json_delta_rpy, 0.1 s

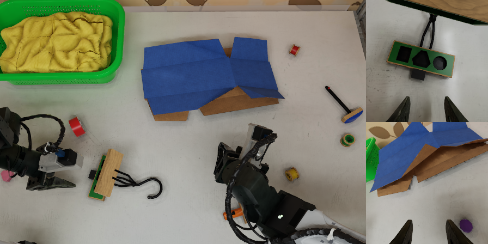R 262 -132 97, 83 18 -53, -6 -91 -41, 44. L 215 248 42, -9 -65 -76, -99 2 10, 45. Camera 14 -27 834, 40 1 -92, 0 -100 -1

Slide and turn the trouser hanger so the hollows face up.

{"right": {"position": {"x": -4.6, "y": -5.7, "z": -2.2}, "rotation": {"roll": -2.7, "pitch": 0.3, "yaw": 2.0}}, "left": {"position": {"x": 0.1, "y": 0.2, "z": 0.4}, "rotation": {"roll": -0.1, "pitch": 0.2, "yaw": 0.3}, "grip": 0.47}}
